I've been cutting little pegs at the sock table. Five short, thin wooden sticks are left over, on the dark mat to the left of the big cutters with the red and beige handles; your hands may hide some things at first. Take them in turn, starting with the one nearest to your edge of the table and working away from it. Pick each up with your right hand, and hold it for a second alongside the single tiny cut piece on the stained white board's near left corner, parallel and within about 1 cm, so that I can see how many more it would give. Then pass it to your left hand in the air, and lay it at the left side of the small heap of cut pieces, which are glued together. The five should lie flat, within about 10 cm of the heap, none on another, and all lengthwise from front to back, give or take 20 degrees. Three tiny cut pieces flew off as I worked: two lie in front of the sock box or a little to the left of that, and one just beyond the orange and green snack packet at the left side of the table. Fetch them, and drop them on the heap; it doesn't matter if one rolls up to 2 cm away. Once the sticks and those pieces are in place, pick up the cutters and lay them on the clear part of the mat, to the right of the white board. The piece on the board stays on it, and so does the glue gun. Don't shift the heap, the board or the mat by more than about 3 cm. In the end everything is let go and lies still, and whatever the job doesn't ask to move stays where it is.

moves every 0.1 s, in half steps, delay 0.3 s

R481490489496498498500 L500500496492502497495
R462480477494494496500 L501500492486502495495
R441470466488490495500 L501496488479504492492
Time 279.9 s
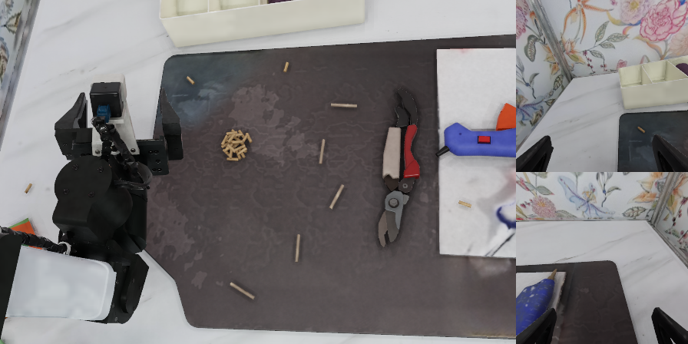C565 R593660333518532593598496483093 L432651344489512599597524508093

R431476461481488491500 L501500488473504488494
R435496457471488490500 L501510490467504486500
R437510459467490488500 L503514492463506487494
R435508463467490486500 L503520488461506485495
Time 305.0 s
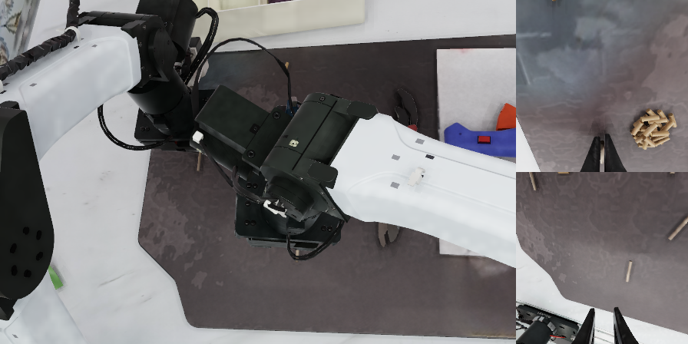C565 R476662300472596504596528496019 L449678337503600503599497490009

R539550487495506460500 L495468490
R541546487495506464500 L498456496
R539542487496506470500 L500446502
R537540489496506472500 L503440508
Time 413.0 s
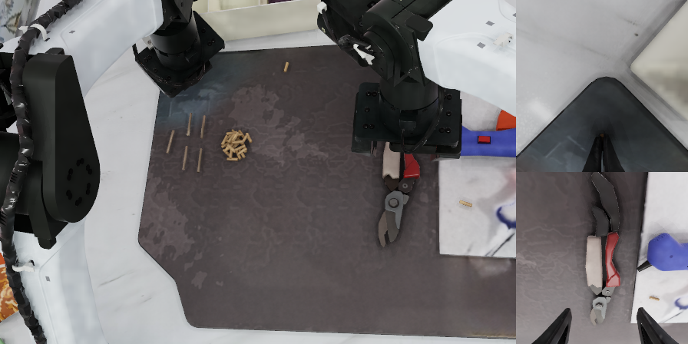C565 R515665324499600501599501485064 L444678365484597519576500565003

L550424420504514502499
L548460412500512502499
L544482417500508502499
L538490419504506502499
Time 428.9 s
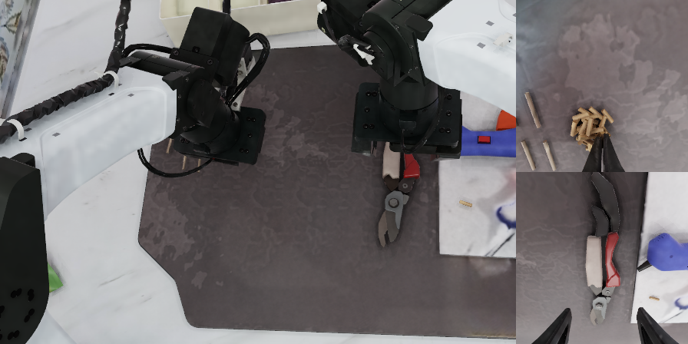C565 R515665324499600501599501485064 L463677335507597522596499473003

L498496502
hold
hold
hold
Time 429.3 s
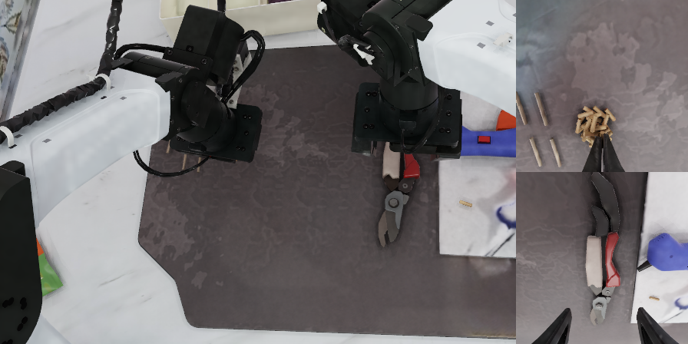C565 R515665324499600501599501485064 L462676336507597524596499473003

hold
hold
hold
hold
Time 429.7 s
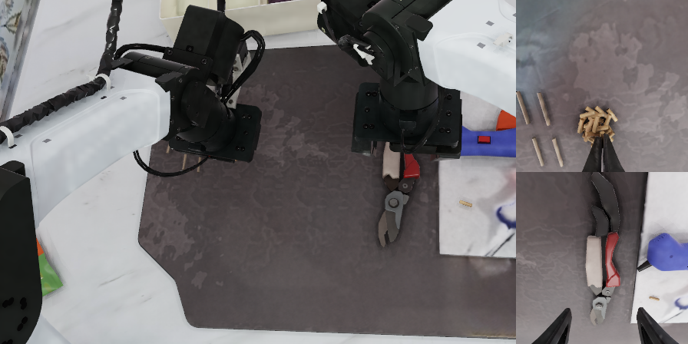C565 R515665324499600501599501485064 L462676336507597524596500473003

L502498502500500500514
L502498502500500500510
L500498502500500500506
hold
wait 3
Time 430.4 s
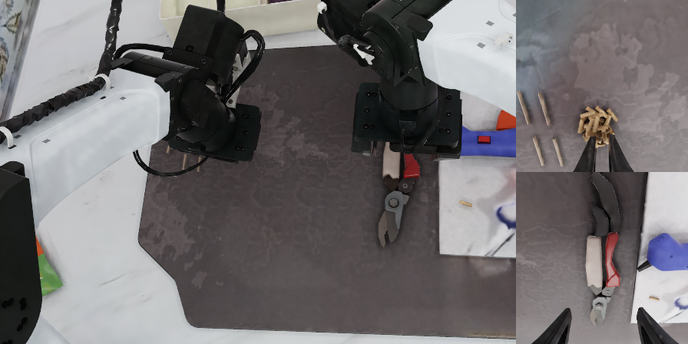C565 R515665324499600501599501485064 L462676336506597524596500473012

hold
hold
L500478500
L498456500
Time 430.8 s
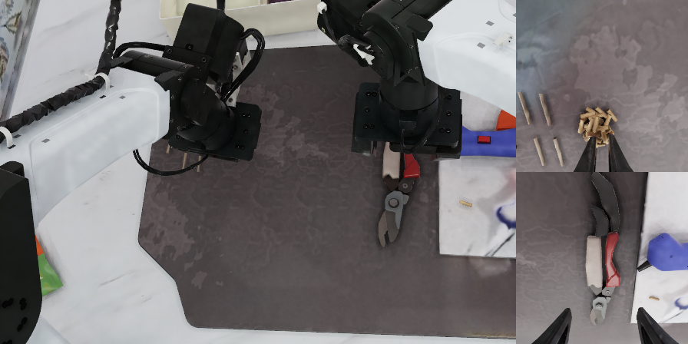C565 R515665324499600501599501485064 L462675336507597525596500473012

L479426508
L459408511
L427412513498500500509
L407426513494502500509
L424460502490504499513
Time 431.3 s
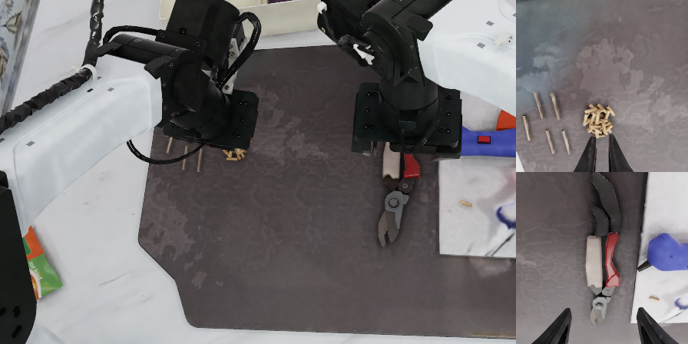C565 R515665324499600501599501485064 L461667338507596526596501473012

L453482493490508499508
L481496487490510497500
L495498490492510497500
L496494498496506496500
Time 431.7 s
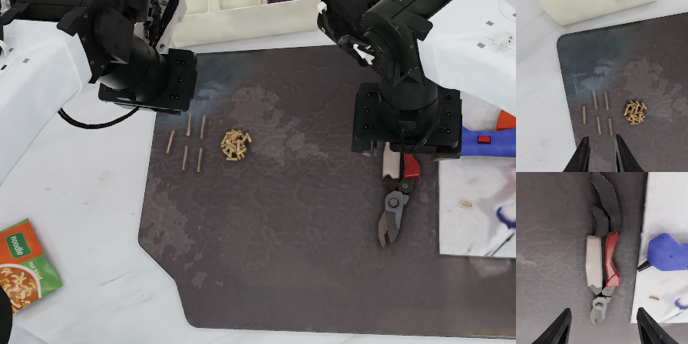C565 R515665324499600501599501485064 L446655344504596528597502478026

L490496503498502496500
L490498501496502494500
L492500501496502494500
L498502502498502494500
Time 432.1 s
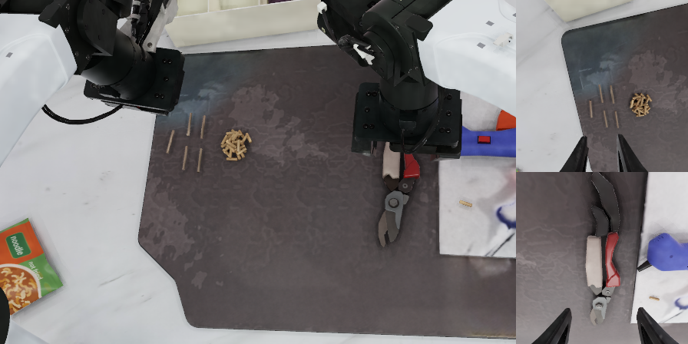C565 R515665324499600501599501485064 L444653343505596526596503474027

L504506500498502494500
L506508500496502496500
L506508500
L506508500
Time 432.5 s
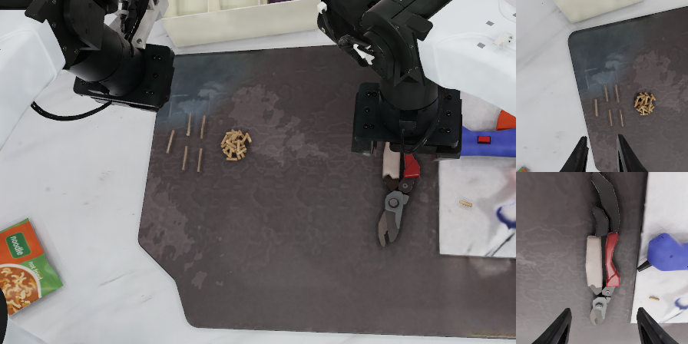C565 R515665324499600501599501485064 L442652343505596526596502474027

L506510500
L504510500
L502510500
L500508500
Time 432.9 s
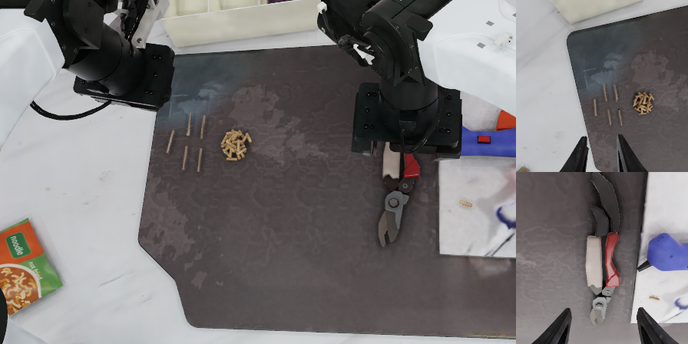C565 R515665324499600501599501485064 L443651343506596526596501473027

L500504500
hold
hold
R500510502
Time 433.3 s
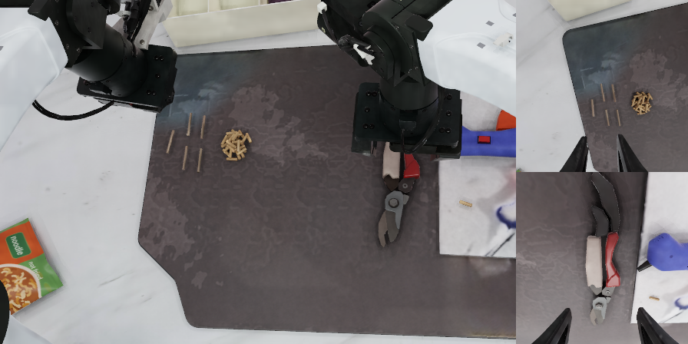C565 R515665324499600501599501485064 L443653343507597524596500473027

R498520504
R498538506
R498550504
R498548504
R496546504500500498500
R496540504
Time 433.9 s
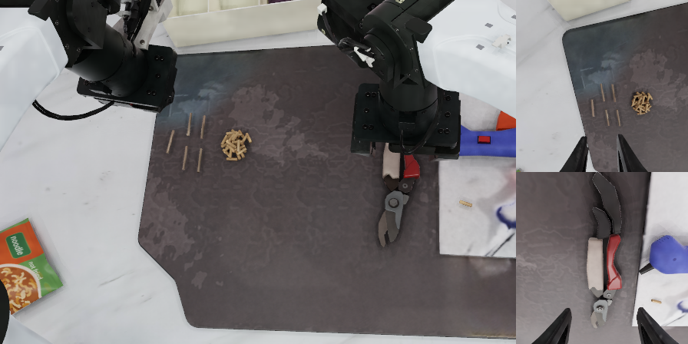C565 R514668324499600501599501485064 L443653343507597524596500473027

R498538504
R502538504
R502532502
R502532502
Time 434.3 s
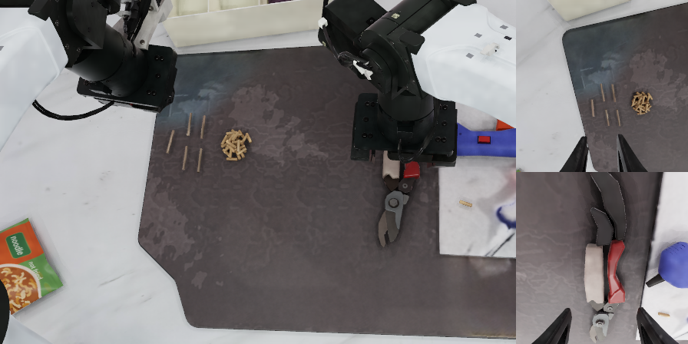C565 R514672324499600501599501485064 L443653343507597524596500473027

R500530502
R502534502
R502532500
R504526500
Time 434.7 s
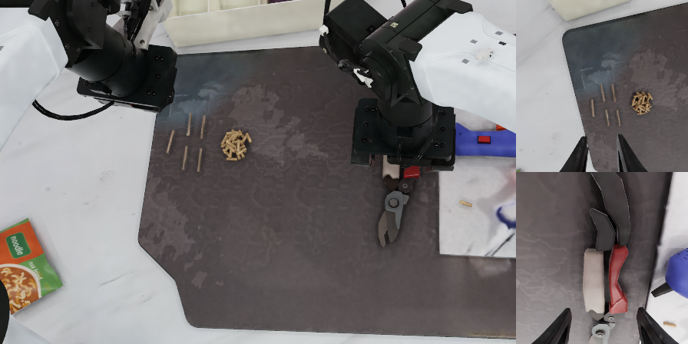C565 R514675324498600501599502485064 L443653343507597524596500473027

R502520500
R504516500
R504516498
R504516498
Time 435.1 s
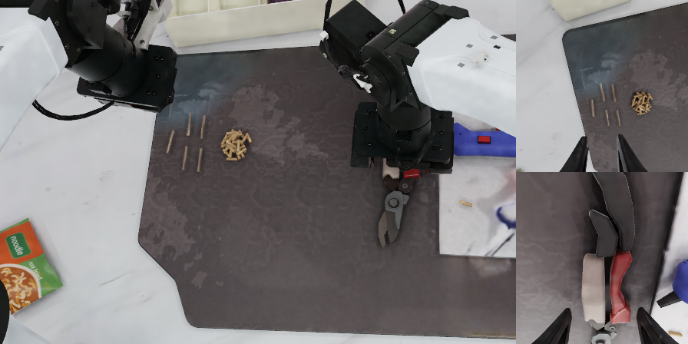C565 R514677325498600502599502485064 L443653343507597524596500473027

R504514498
R504510500
R502504500
hold
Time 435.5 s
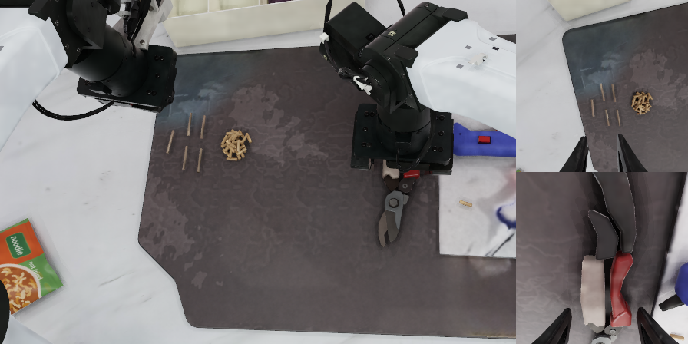C565 R514678324499600501599501485064 L443653343507597524596500473027

hold
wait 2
R500500500498500500460
R500500500498502500460
R500498500500502500460
